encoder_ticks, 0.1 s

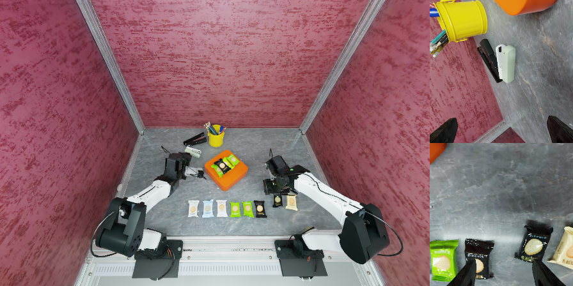R joints 24 76 51 -53 4 21, 238 -213 95, 22 1 -98, 4 -100 0, 56. L joints -15 79 36 10 -3 98, 383 215 127, 82 -15 -55, -50 27 -82, 91. Camera -131 74 893, 64 -1 -77, -1 -100 1
2319,2912,2632,1442,2096,2288,56,1880,2945,2458,2158,2009,3158,91

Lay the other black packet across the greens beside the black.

2276,2878,2561,1485,2108,2299,57,1880,2945,2458,2158,2009,3158,92
